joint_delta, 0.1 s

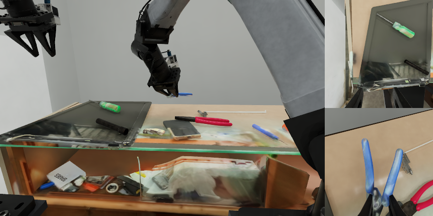R joints 34 126 99 -46 36 48, 456 -47 87, 52 -36 -77, -39 -91 16, 24. L joints 16 80 81 -67 6 14, 311 299 229, 41 0 -91, 0 -100 0, 45. Camera -140 -53 205, 96 7 -27, 7 -100 -1

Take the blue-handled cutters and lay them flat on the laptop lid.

R497350335661394224476 L487507505495500470505
